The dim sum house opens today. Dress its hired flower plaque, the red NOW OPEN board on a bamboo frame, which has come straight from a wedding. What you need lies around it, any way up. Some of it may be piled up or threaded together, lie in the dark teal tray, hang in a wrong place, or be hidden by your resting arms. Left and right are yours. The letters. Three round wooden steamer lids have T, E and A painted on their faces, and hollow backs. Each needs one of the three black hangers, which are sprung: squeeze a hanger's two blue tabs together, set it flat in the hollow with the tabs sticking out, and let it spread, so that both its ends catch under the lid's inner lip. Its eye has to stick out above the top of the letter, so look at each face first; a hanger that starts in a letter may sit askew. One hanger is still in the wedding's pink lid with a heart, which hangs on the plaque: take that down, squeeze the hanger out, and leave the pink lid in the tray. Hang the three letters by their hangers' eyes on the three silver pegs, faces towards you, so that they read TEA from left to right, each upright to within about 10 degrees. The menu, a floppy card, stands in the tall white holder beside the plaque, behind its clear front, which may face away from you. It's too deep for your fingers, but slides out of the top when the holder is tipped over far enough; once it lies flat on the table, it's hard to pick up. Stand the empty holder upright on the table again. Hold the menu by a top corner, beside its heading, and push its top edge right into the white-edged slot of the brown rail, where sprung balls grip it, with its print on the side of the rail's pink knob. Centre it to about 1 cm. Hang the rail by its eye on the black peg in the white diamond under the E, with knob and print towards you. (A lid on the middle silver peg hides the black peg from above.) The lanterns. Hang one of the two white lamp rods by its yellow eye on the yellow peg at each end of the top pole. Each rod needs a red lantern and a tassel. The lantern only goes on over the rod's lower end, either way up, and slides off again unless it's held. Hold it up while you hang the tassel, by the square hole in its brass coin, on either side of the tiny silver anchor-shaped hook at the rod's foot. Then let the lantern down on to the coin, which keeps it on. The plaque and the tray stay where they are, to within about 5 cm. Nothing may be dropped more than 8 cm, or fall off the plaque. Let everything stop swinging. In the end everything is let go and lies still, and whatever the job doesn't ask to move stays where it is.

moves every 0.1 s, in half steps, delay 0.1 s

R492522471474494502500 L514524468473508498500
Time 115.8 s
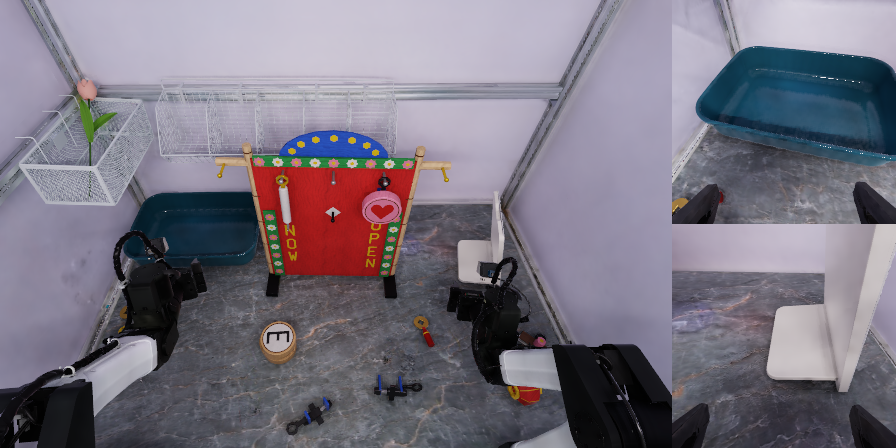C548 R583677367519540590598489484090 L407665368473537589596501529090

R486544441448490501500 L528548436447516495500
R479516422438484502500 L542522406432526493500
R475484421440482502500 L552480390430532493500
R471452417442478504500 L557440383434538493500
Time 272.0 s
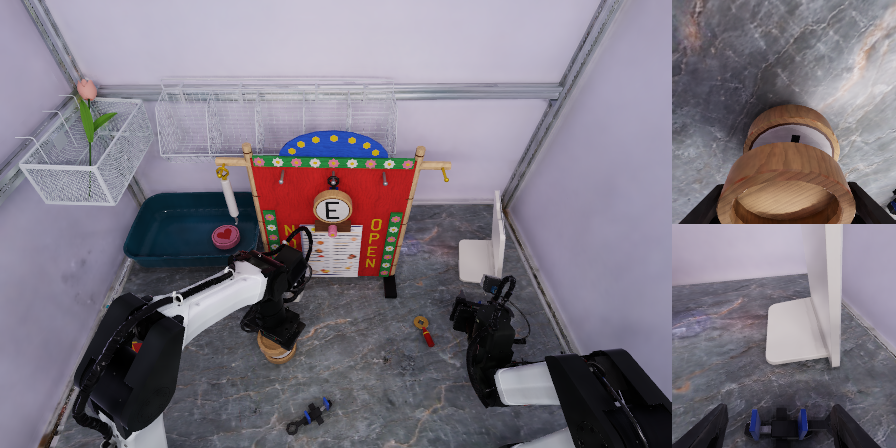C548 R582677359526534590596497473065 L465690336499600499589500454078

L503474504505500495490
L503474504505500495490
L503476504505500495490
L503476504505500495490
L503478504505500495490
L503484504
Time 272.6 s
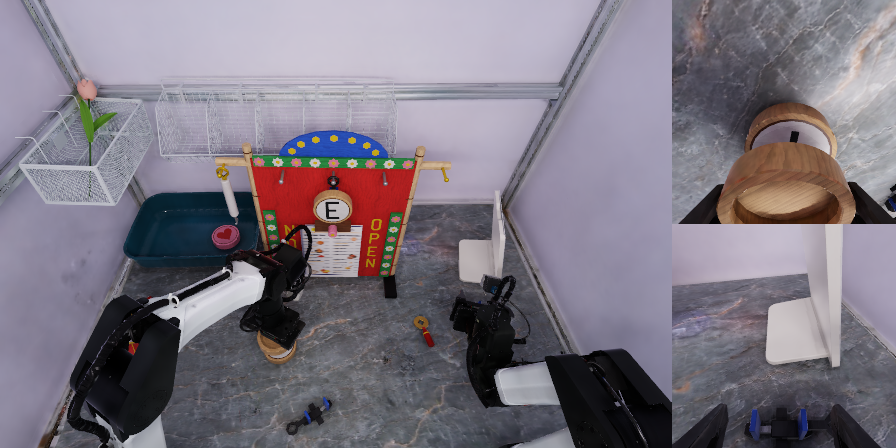C548 R582677359526534590596497473065 L466687336500600501589500454078

L502494502
hold
hold
hold
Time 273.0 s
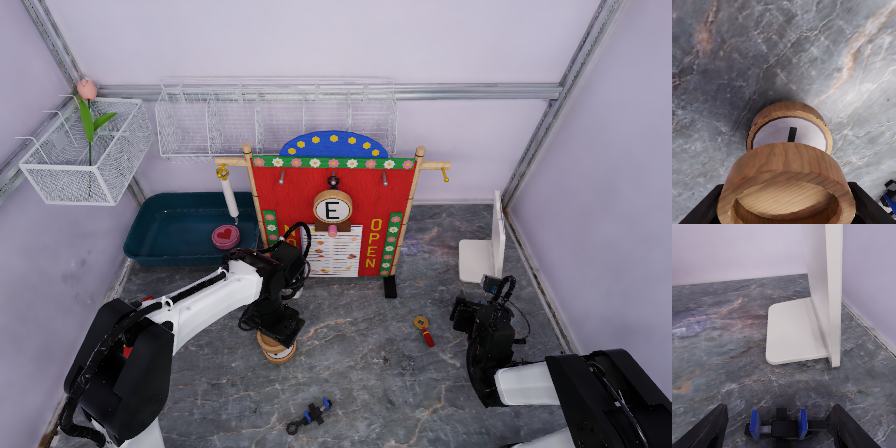C548 R582677359526534590596497473065 L466686336501600502589500454078

R477490507505488509500 L516488498504508487490
R455480514511478519500 L531474494509516475490
R418456521519462536500 L546442482519536459490
R390430525527452551500 L555420470527552448490
R369402518531444564506 L555406462537564445490
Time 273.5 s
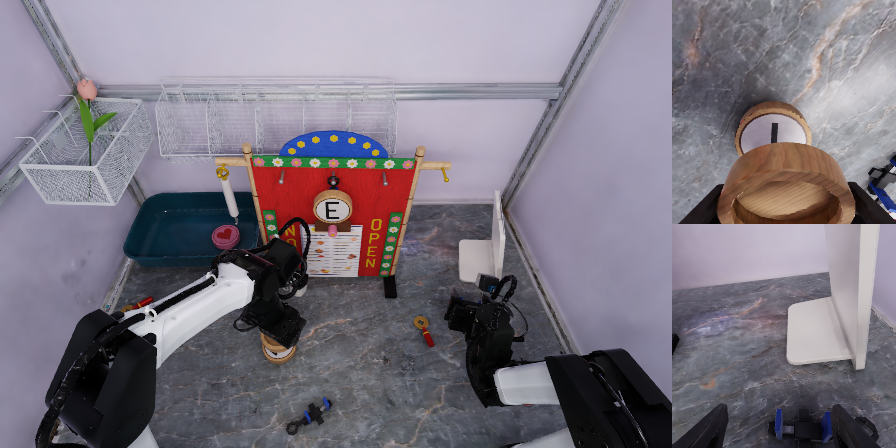C548 R576676361513534593598506484065 L469680335514599506584492446078

R362386509532440572506 L559402460543572442490
R361380490526436573505 L559406460549576447490
R364382478520434574500 L559408462554578448490
R367384459515430569500 L560408466560576452490
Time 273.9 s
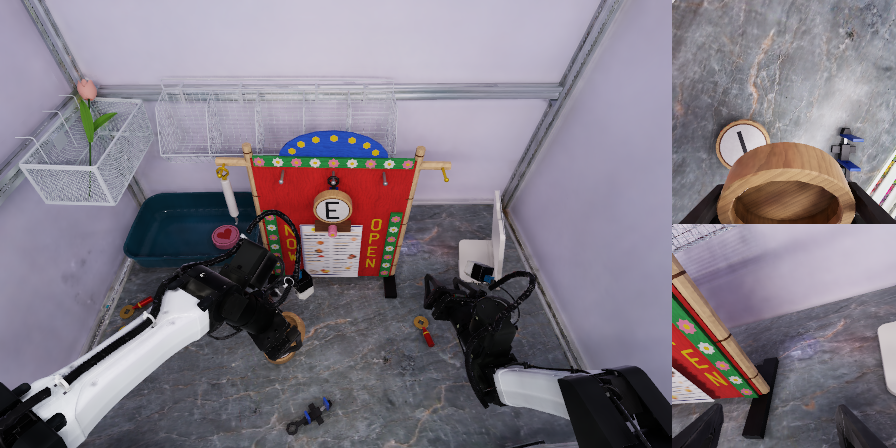C548 R555659362473517595589541518072 L477662328547586519554488417078

R372384447511428567500 L560406466564576453490
R379386430506424562506 L558404468569574454490
R386384419502422556506 L558402468573574456490
R394386403499420551506 L558402466577572457490
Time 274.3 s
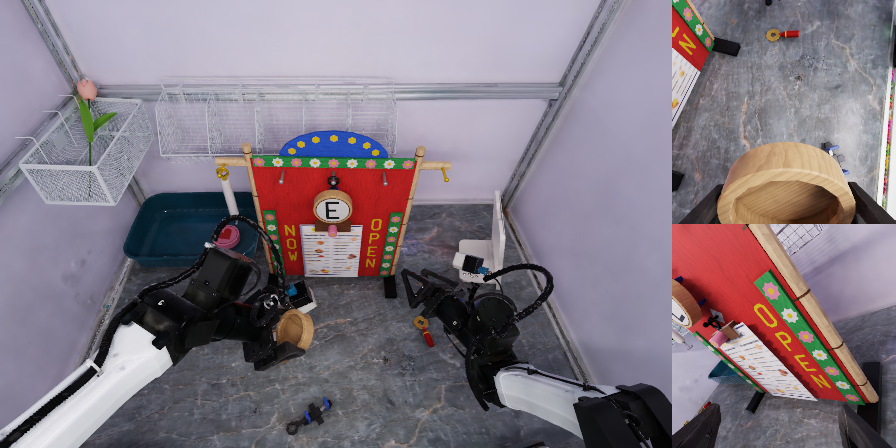C548 R538645354439501579561564547077 L484646322571566522522509403078

R400388390496418545500 L556402466581568459490
R413400377491416538500 L556400464585566460490
R422408367490414530500 L553398462587564460490
R436416357487412522506 L553400461590562462490
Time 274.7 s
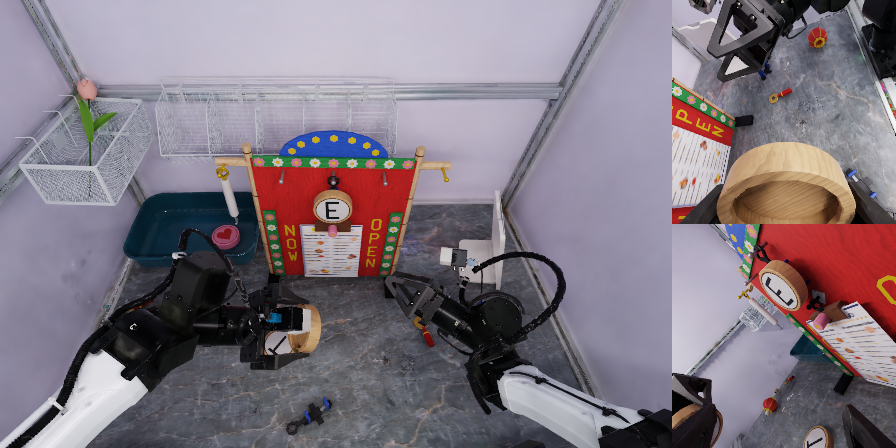C548 R524631340414487549524575562080 L490631317588544520498544410078

R445424350486412516506 L551404459590560464490
R462436356481420509505 L545418462581552469490
R472448365478426503500 L538430467573544472490
R470458399478446501500 L529454474556532480490
